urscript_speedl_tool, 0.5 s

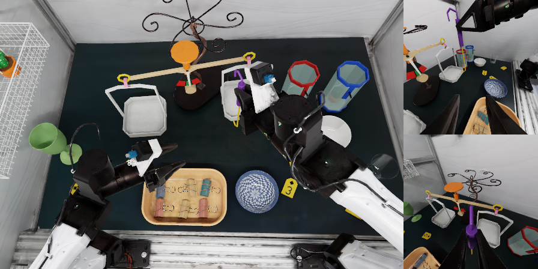R 56 537 329, -46 28 84, 88 2 47, 14. L -103 627 213, 88 18 43, 43 2 -90, 42. Camera 876, -6 92 39, 100 7 0

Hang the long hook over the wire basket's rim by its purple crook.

speedl(in_tool([-0.010, -0.076, 0.009, 0.19, 0.03, -0.06]), a=5) # right
rq_move(255) # right
speedl(in_tool([0.015, -0.016, 0.048, 0.17, 0.12, -0.07]), a=5) # left
rq_move(135) # left
